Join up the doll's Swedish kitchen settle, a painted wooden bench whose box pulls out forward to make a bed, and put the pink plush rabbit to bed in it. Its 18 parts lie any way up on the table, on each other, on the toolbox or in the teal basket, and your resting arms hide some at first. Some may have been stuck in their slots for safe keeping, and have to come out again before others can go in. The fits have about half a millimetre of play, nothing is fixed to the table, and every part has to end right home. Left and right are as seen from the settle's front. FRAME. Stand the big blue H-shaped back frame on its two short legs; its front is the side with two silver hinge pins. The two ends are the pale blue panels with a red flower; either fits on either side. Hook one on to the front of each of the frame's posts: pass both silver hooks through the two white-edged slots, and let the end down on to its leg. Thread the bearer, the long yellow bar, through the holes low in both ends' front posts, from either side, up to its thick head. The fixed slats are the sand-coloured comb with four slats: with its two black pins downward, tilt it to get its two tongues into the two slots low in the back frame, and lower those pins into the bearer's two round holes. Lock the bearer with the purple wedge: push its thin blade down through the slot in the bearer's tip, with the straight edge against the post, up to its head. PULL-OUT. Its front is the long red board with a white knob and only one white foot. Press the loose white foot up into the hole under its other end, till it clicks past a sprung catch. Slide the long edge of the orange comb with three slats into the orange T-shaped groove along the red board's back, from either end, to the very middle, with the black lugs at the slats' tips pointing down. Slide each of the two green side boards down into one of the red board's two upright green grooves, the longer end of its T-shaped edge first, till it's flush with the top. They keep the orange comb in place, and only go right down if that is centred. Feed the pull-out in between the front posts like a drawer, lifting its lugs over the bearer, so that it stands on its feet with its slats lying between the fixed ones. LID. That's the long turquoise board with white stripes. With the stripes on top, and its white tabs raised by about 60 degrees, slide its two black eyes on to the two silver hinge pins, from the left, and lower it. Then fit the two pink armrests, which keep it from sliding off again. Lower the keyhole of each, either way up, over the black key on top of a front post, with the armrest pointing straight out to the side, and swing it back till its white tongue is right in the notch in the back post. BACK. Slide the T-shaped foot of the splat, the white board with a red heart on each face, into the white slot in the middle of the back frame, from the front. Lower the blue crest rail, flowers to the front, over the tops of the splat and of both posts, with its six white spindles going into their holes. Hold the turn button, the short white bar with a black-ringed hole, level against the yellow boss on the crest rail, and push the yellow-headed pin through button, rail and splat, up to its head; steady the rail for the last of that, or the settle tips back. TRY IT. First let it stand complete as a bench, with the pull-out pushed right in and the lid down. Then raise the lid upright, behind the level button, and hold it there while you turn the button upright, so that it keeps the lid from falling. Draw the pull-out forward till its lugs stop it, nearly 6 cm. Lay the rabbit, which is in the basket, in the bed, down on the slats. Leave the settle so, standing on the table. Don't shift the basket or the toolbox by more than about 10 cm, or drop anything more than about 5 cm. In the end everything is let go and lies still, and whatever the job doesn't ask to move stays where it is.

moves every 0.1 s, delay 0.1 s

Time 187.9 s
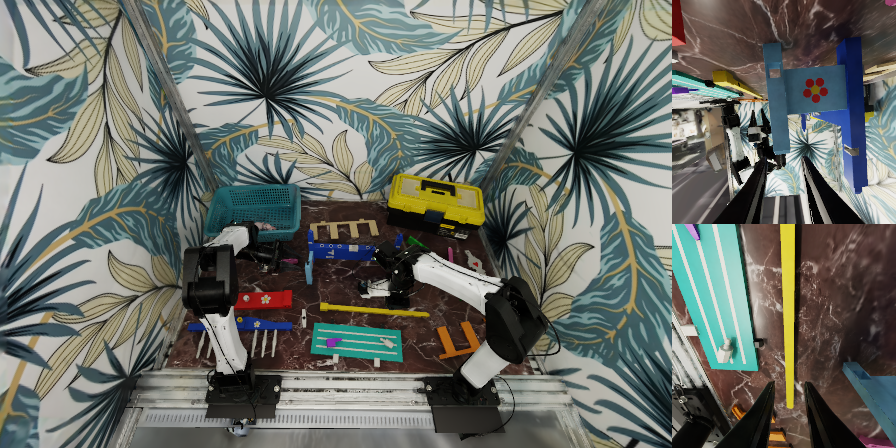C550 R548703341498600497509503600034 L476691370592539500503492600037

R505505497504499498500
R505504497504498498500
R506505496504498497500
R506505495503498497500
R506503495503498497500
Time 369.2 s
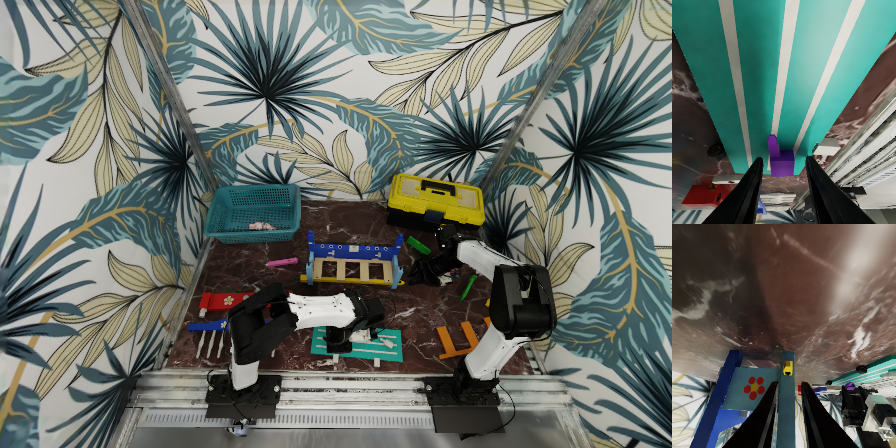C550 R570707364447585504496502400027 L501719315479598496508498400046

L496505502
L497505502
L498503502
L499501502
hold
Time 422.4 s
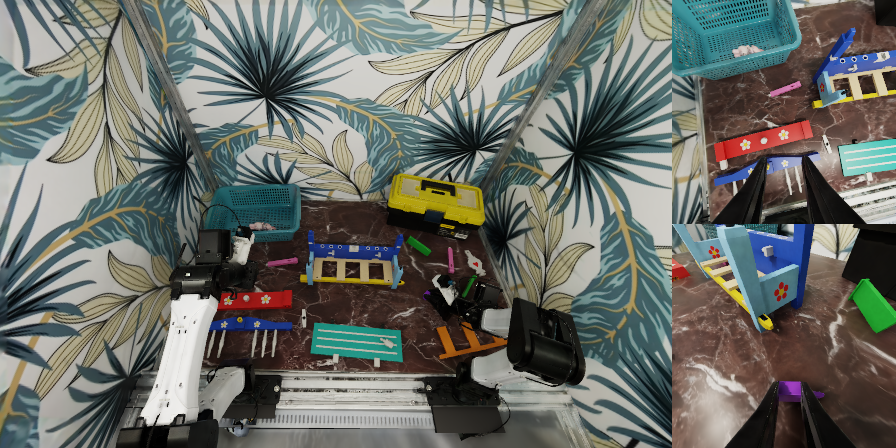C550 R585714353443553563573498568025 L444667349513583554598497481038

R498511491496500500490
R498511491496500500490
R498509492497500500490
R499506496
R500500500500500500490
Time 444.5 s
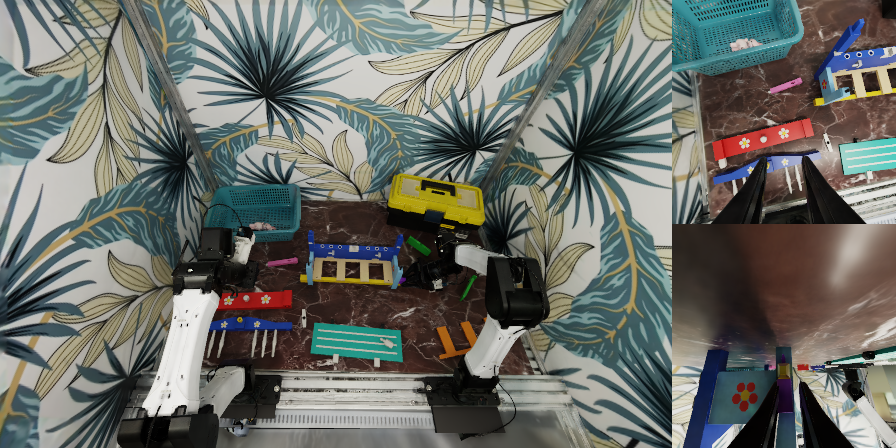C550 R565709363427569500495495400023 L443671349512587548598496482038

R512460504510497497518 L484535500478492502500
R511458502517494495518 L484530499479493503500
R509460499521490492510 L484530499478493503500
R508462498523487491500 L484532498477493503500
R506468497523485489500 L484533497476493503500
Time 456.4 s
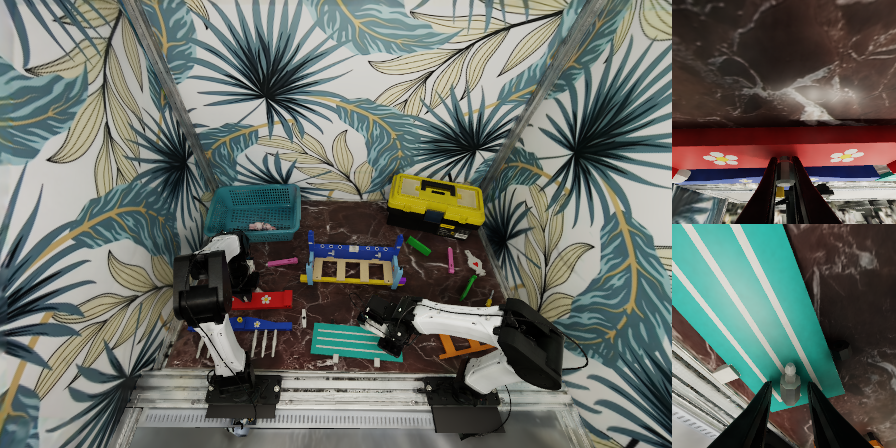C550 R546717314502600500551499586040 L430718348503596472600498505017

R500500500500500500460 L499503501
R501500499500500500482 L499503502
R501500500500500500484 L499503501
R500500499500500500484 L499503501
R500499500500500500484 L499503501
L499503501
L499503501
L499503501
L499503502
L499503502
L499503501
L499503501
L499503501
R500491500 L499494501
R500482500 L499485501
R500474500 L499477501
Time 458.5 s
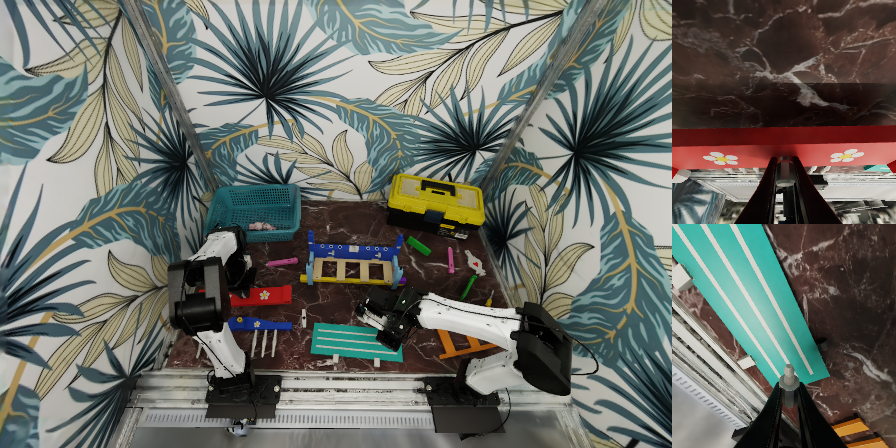C550 R541705317496600502554501584017 L430708348503597477600499509017

R460474513498508515490 L521465486508485497490
R460478513496508514490 L522473485506485496490
R457478514496508514490 L522475486507485495490
R457478515496507514490 L521476488508486495490
R455477516496507515490 L521477489509486494490
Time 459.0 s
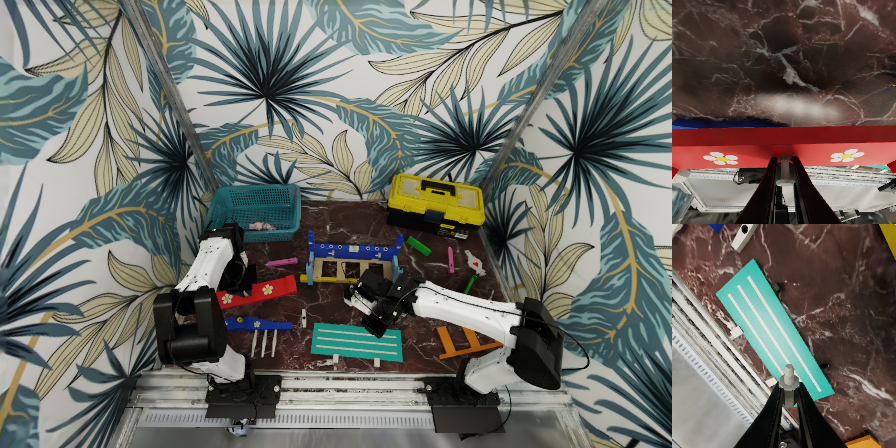C550 R528696322480598501560511579017 L436697344508599489596495526017

R454477517495507515490 L522479490510485494490
R454478518495507515490 L521481491509486493490
R453478518495507515490 L522486491510486492490
R452478518495507515490 L522491493510486492490
R453479518495506515490 L522495494510486492490
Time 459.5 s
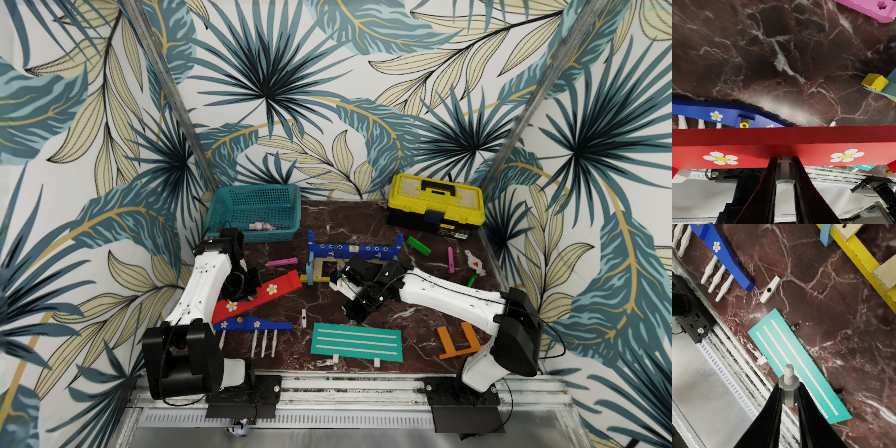C550 R514690328467594498564524573017 L442693338514599500590487541017

R451482519493506515490 L516494501509490494490
R452485520492506515490 L510492506508494495490
R453488519492505514490 L507491509507497497490
R464490514495504511490 L506492508506498497490
R469493512495503509490 L505492507506499498490
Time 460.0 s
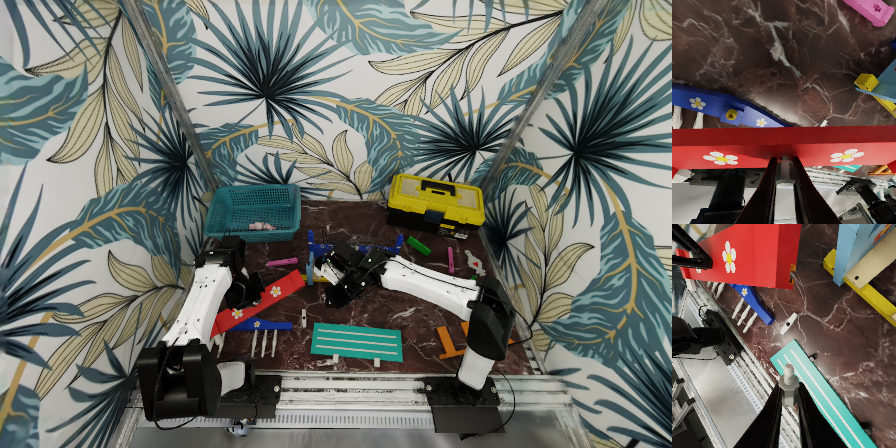C550 R499686335455589493566538565017 L446693336518598505586482549017

R472496511495503508490 L506492506506500498490
R472498511495502508490 L505493505505500498490
R476500511496502507490 L503495504504500499490
R478498510497502507490 L501497503
R479496510498501507490 L500498502
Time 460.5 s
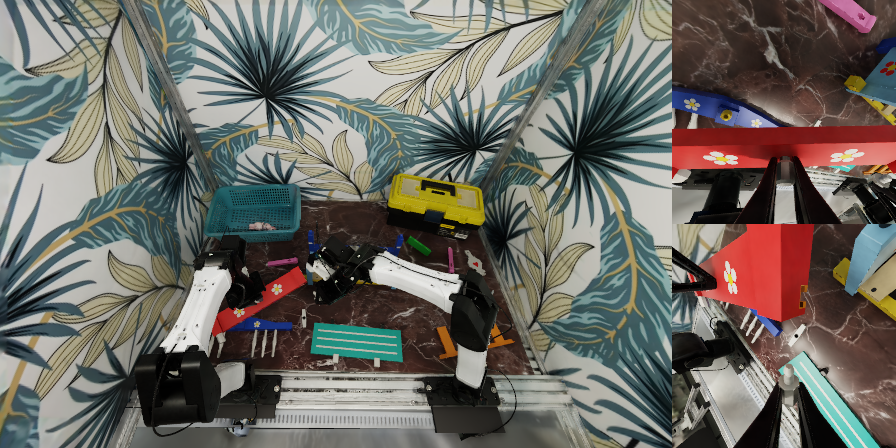C550 R493688337452587489567545559017 L447692337520598509585478549017

R480495510499501507490
R481496510499501507490
R481497510499501506490
R482496509499501506490
R484495508499500506490
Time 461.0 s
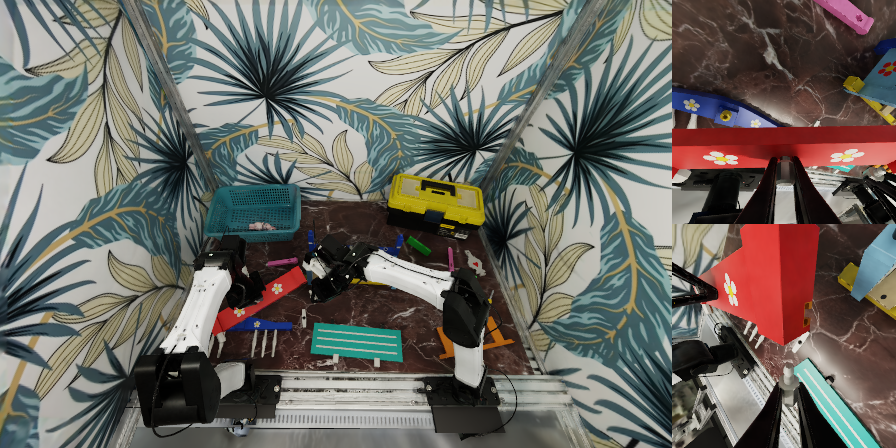C550 R489689339450586487567547557017 L447691337520598509585478548017

R488494507500500505490
R489494507501500505490
R490495506501500505490
R490496506501500505490
R491496505501500504490
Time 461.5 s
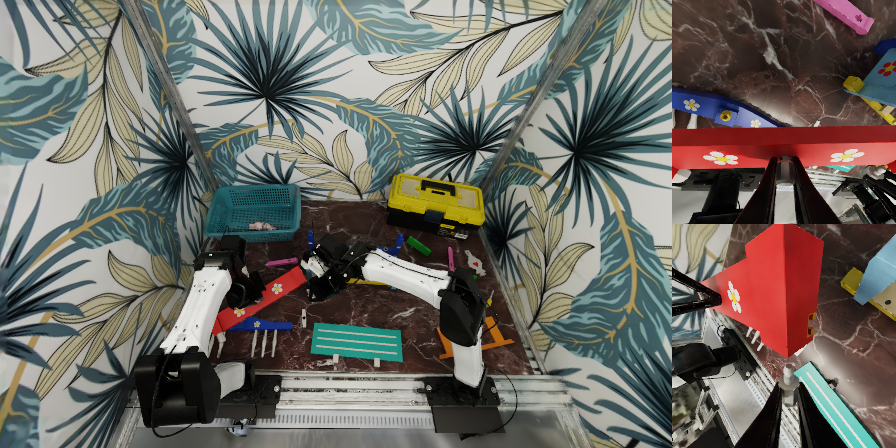C550 R488689340449585487567549556017 L447691337520598509585478548017

R493497504501500503490
R496497502
R499499501
hold
hold
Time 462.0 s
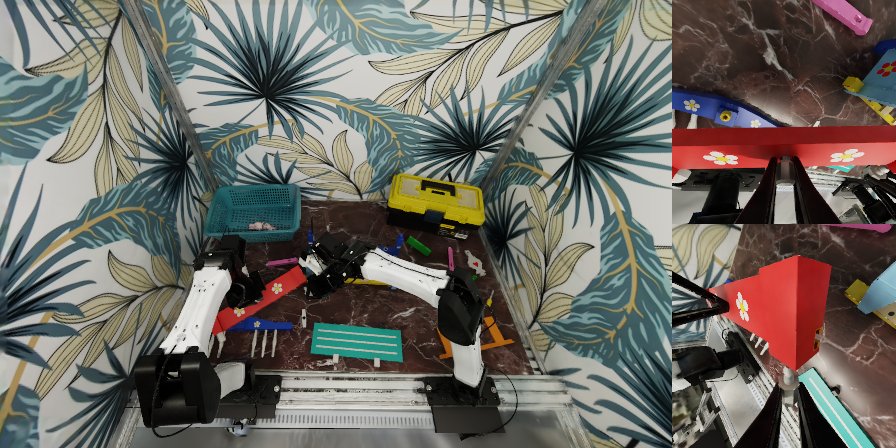C550 R486688341446583488565551557017 L447691337520598510585478548017

hold
hold
R500499502
R499498505500501501490
R499498505
R500499503
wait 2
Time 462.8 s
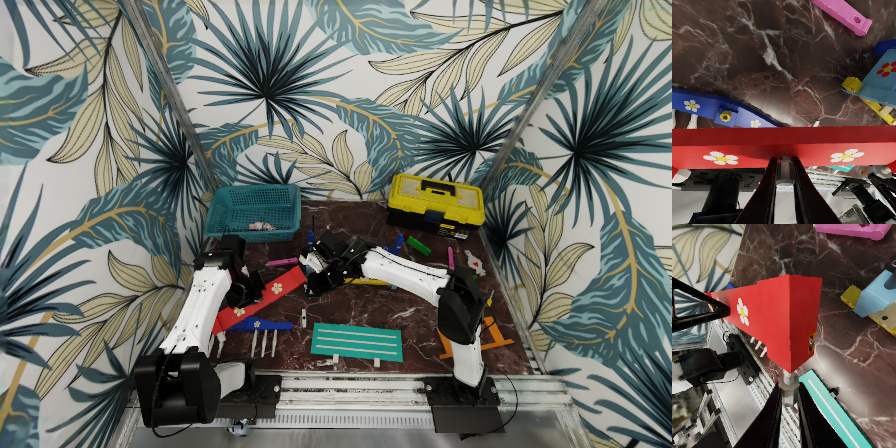C550 R486688342445583488565551556017 L447691337520598510585478548017

hold
hold
hold
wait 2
R499500501
R498500502501500501490
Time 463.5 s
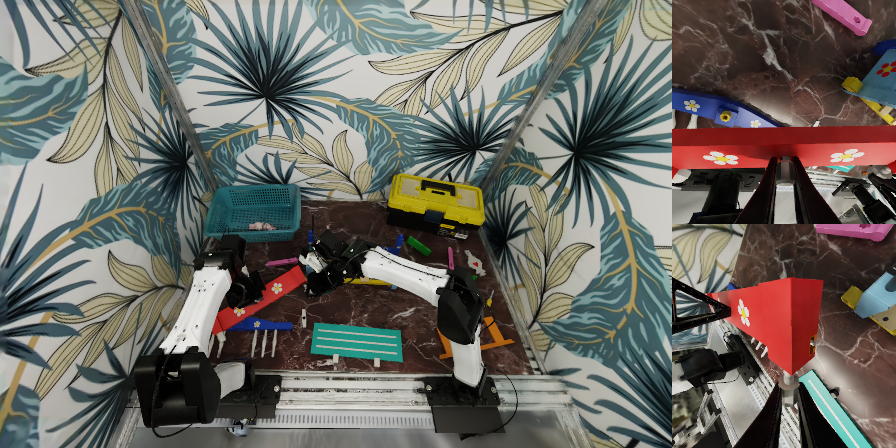C550 R485687343445583488565551556017 L447691337520598510585478548017

R498500502
R498500502
R498500500
R497500498
R499499499
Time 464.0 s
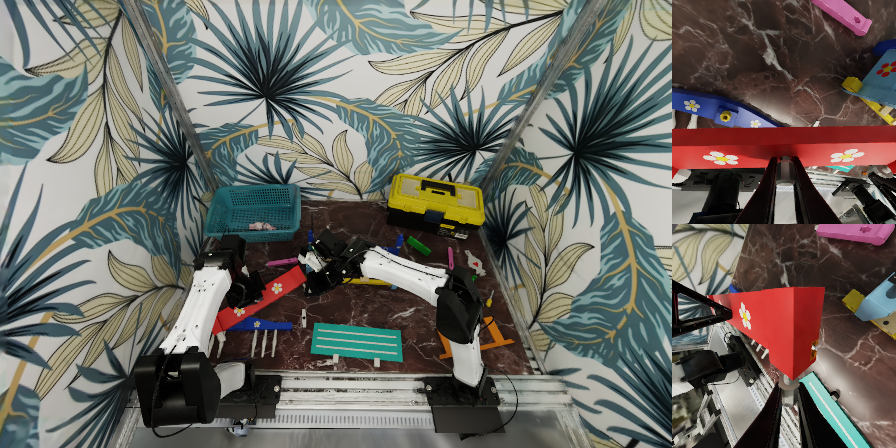C550 R485687343444582489565552556017 L447691337520598510585478548017

R501498502
R502499504
R501499503
R501501502
R501502502
R499503500
R497502498
R496501497
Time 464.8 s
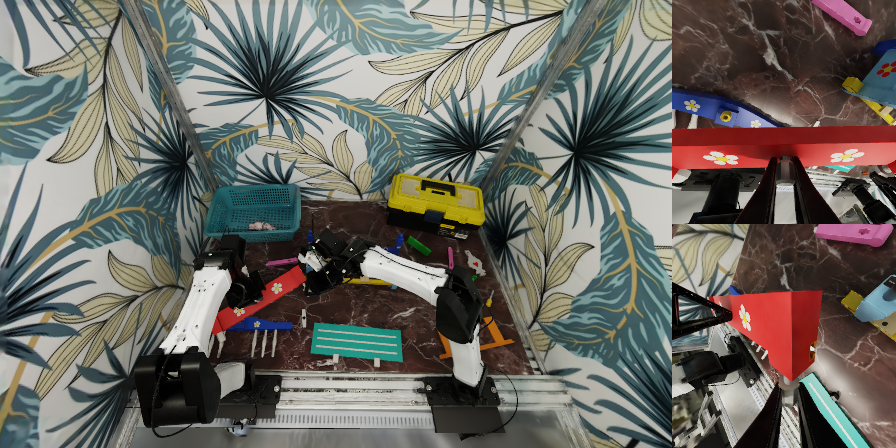C550 R485687344444582489565552556017 L447691337520598510585478548017

R497499498
R499497501
R501495502
R503497503
R504499503
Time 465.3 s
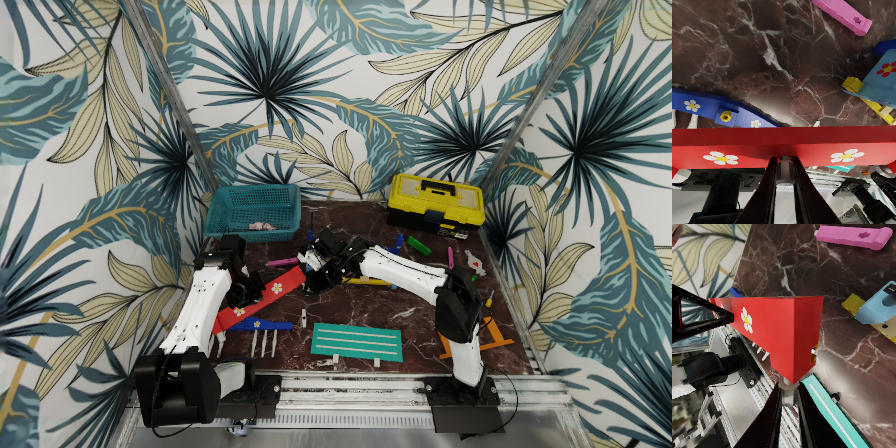C550 R484687344444582489565552556017 L447691337520598510585478548017

R504501502
R503503502
R501504500
R498505497
R498503497
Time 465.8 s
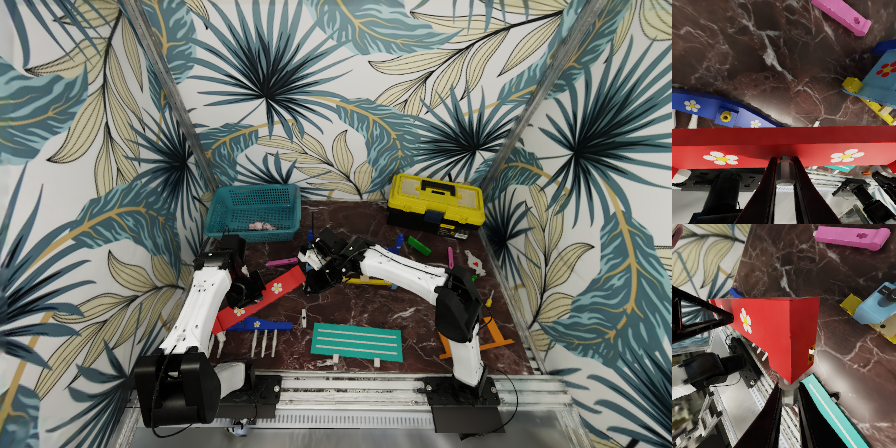C550 R484687344444582489565552555017 L447691337520598510585478548017

R498500498
R500499502
R500499504
R501500503
hold
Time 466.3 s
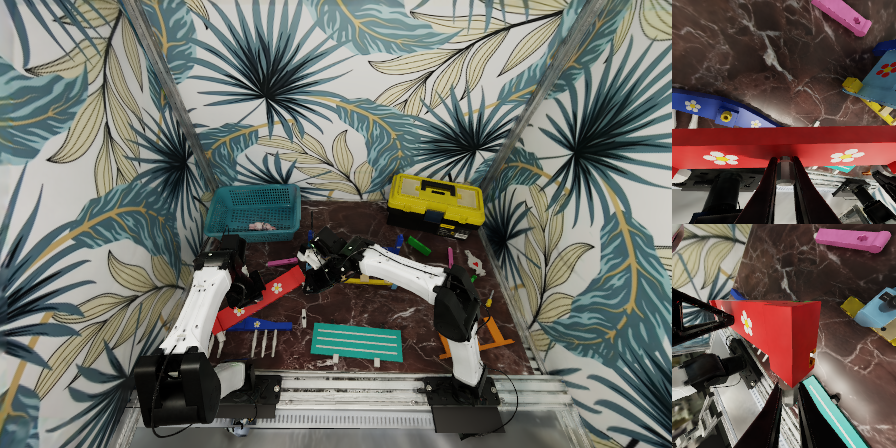C550 R484687345443582489565552555017 L447691337520598510585478548017

hold
hold
hold
R500499502 L502501498499501499490
R499498504502499500490 L503501497498502499490
R498497506 L503502496498503498490
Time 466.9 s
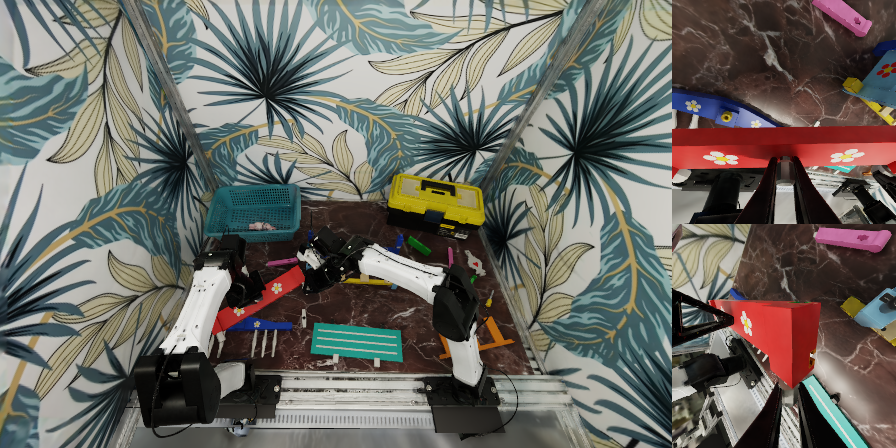C550 R483687345444582489565552555017 L447691337519598510585478548017

R498495508503500501490 L504502496498504498490
R498494509504500501490 L505503495498505498490
R497494510504500502490 L505503494498505498490
R497493513505501502490 L506504493497506498490
R496491515506501503490 L507504491496507497490
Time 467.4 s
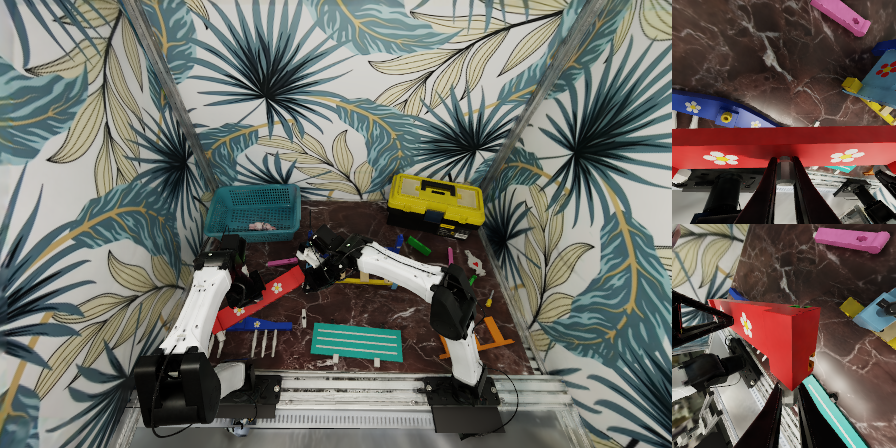C550 R483686346445583488565551556017 L447691338519598510585478548017

R496491515506502503490 L508504490496507497490
R495491515506502503490 L508505489495507497490
R494491516506502504490 L507505489495506497490
R494491516506501504490 L506505488495506497490
R494492516506501504490 L506505488495506497490
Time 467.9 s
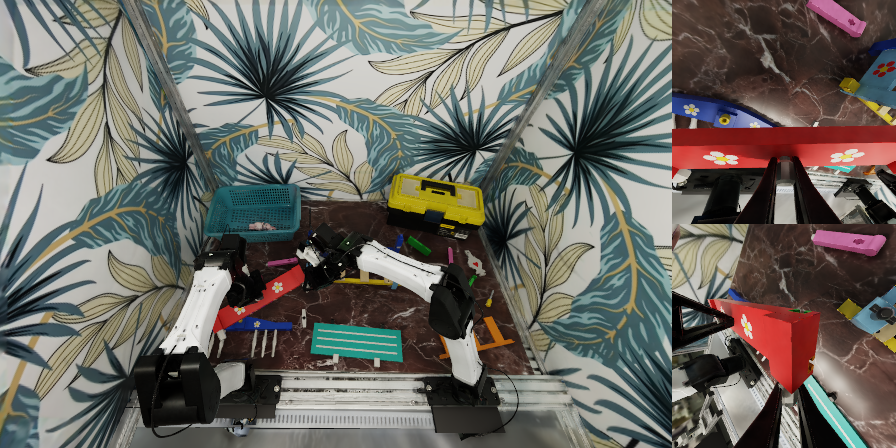C550 R483686346445583488566551555017 L447691338520597511586477546017

R493491516506501504490 L506505487495506497490
R492491517506501504490 L506505487495506497490
R493492517506502504490 L506505488495504498490
R493492517507502505490 L506505488495504498490
R492492518507502505490 L505504489495504498490
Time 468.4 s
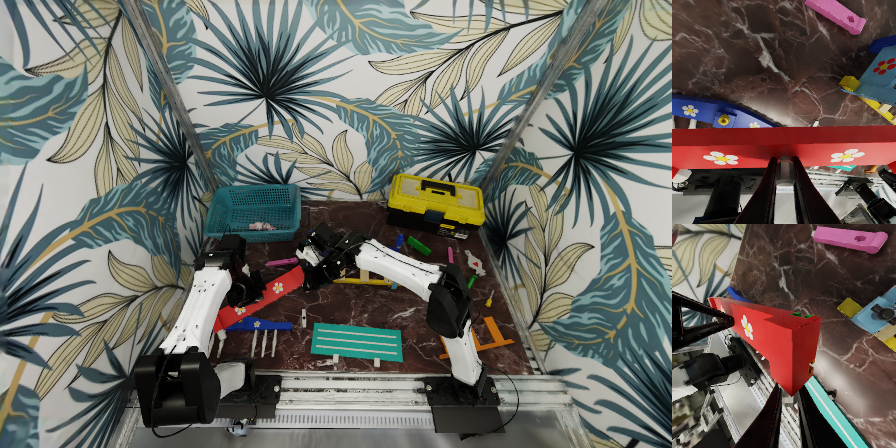C550 R484686346447584487566551555017 L448691338521597511586477545017

R492491518508502506490 L504503490495504499490
R491491519508502506490 L503502491496503499490
R491490519508502506490 L503501492497503499490
R490490519508502506490 L503501492497502499490
R490490519508502507490 L503501492497502499490
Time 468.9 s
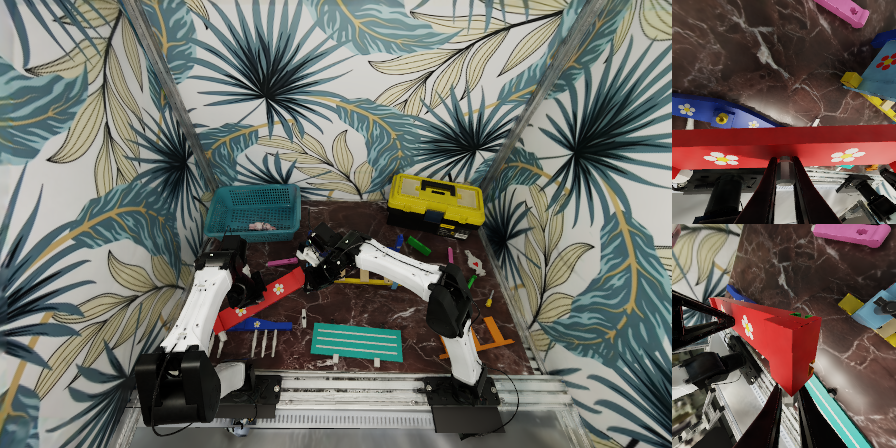C550 R484686346447584486566551555017 L448692337522597509587477544017

R490492517508501506490 L500500496498499500490
R489493515507501506490 L498498498499497501490
R489493514507500506490 L496497500499495501490
R489495513507499505490 L494497503500494501490
R489495513507499505490 L494496503500494501490
R489497511506499504490 L495496503501494501490
R491499508505498503490 L496496503501495501490
R491499507504498503490 L496496504501495502490
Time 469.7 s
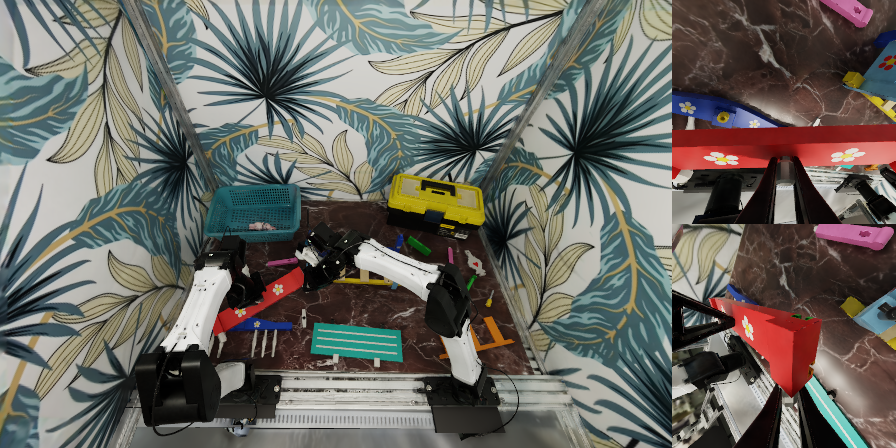C550 R483686346447584485565551556017 L448692337522597508586477545017

R492499507504499503490 L496496504501495502490
R492499507504499504490 L496496505502495501490
R492498507504500504490 L497496506502496501490
R493498507504500504490 L497496506502496501490
R493498507504500503490 L497496507503497501490
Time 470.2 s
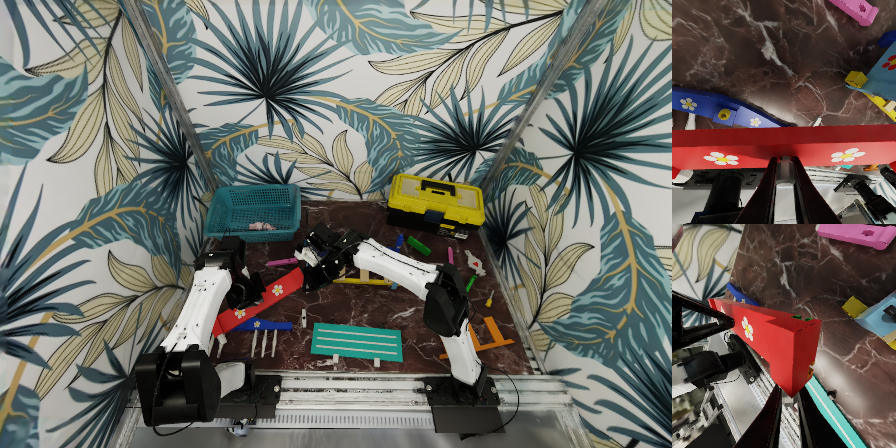C550 R483686346447584485565551557017 L448692336521597507585478547017

R494499507504500503490 L497497507503497501490
R495499505503500502490 L498498506503498501490
R496500503 L499499505
R497500502 L499499505
R498499500 L500499504
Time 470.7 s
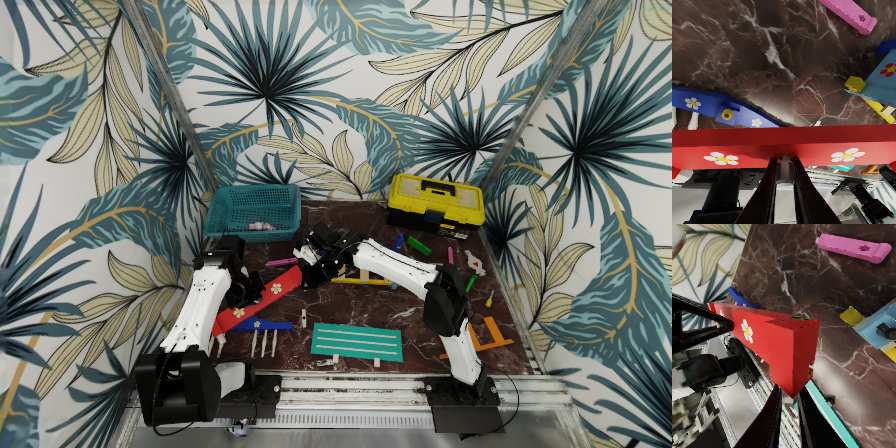C550 R482686348446583488564550558017 L447691337520598509584479550017

R499499499 L501499503
L501499502
L501499502
R500499498
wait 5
R500500498 L500499501
R500501498 L499500501500499500490
R500502497 L499499502
R501502497 L498499502501498500490
R501503496498499499490 L498499503
R501504496 L497498503501497501490
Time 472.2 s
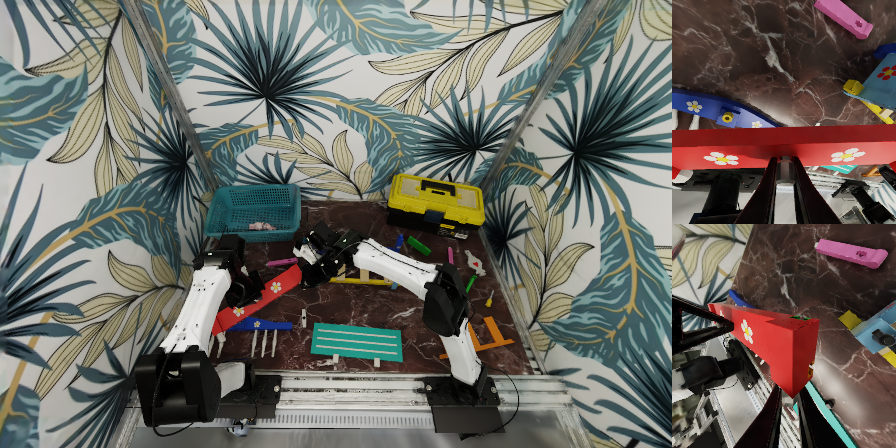C550 R481686349445583489564550559017 L446691338519598510584478549017

R502504496 L498499503
R502504495 L498499503
R502504495 L498499503
R502504495 L498499503
R502504495 L498499503
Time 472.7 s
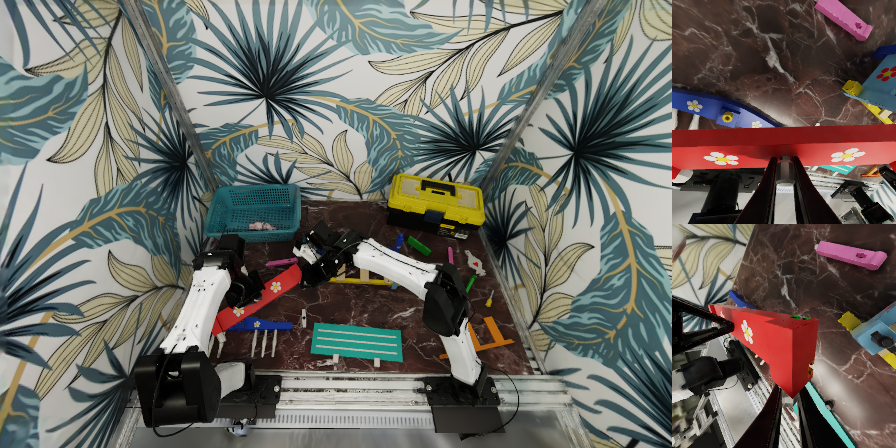C550 R481686349445583489563550559017 L446691338519598510584478550017

R502504495 L498499503
R502504495 L498499503
R502504495 L498499503
R502504495 L498499502
R502504495 L498500503
R502504496 L498500503
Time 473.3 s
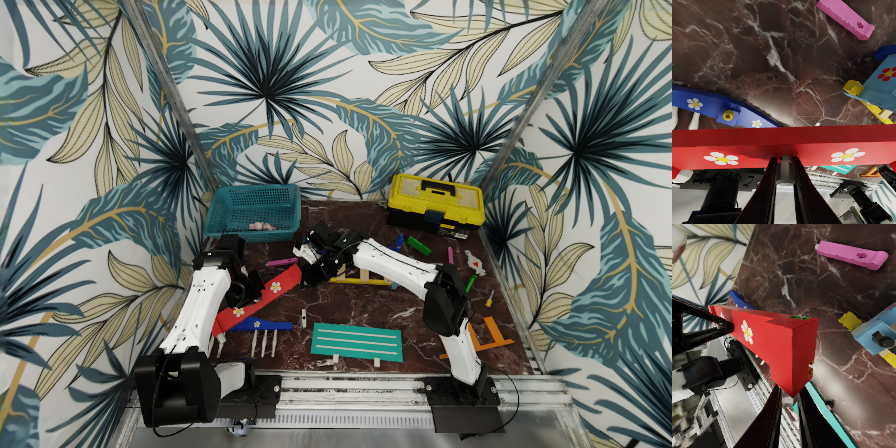C550 R481686349445583489563550559017 L446691337519598510583479551017

R502504496 L498500503
R502503496 L498500503
R503503497 L498500503
R503503497 L498500503
R502503497 L498499503
R503503497 L498499503
R503503497 L499500503
R502503497 L499499503
R502503497 L499499503
R502502497 L499500503
R502502498 L499500503
R501502498 L499500503
R501502498 L499500503
R501501498 L500500503
R500501499 L500500503
R500500500500500500490 L500500503
R500500500500500500518 L499500503
R500499500500500500518 L500500502
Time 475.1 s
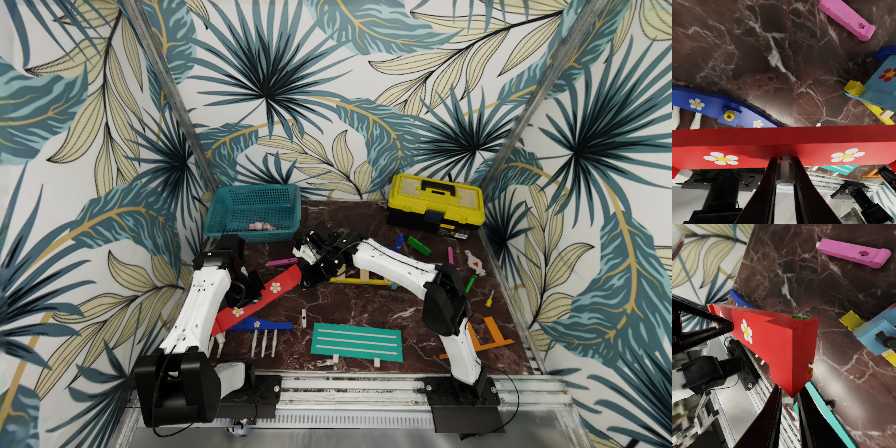C550 R481686349445582488563551559018 L446691337518598510584479551017

R499499500500500500515
R498496506502501502500 L501502492496501499490
R498493511504502503500 L501504486493501499490
R498492513505503503500 L501504485493501499490
R498492513505503503500 L501504487494501499490
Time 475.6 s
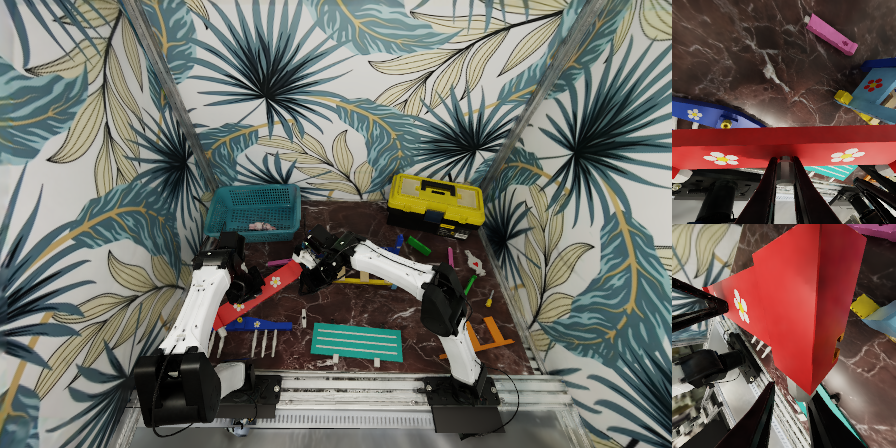C550 R481688345448583482563552558033 L446690341518597515583477551017

R498493512505502503500 L501503491496501499490
R499494509504502502500 L501503494497501500490
R500495507503502501500 L500503496
R501495505 L500503498
R501495503 L500502499
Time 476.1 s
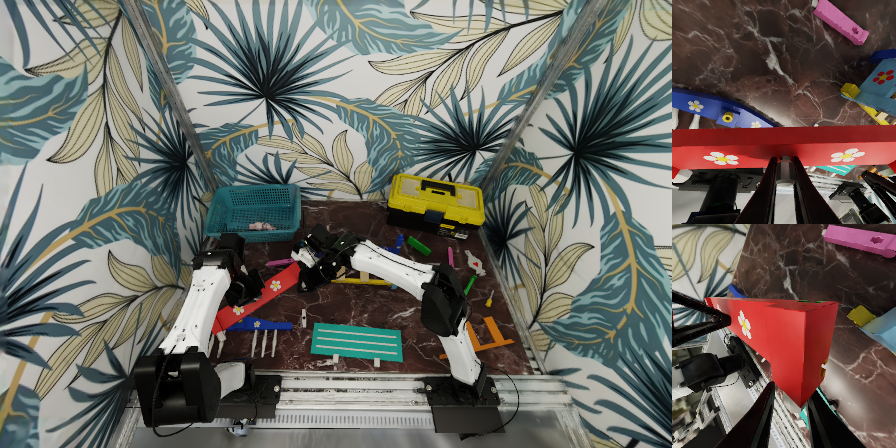C550 R480688347446583486563551559033 L446690338519598511583478551017

R501495501 L500502499
R500495500 L500502499
R500495500
R500495500
R500495500
